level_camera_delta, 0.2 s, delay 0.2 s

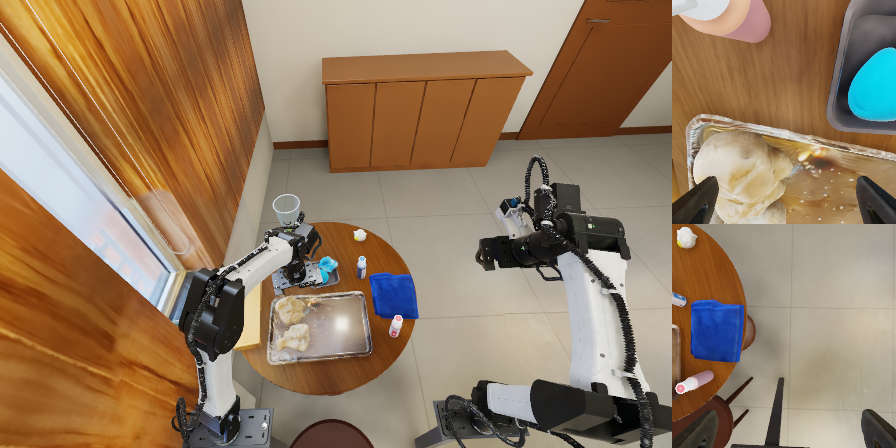R 365 560 384, -4 89 46, 100 1 6, 94. L -135 793 439, -3 100 5, 96 1 29, 93. Camera 871, -2 75 66, 100 3 0

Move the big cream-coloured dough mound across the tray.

R500500500 L478487468496472496501
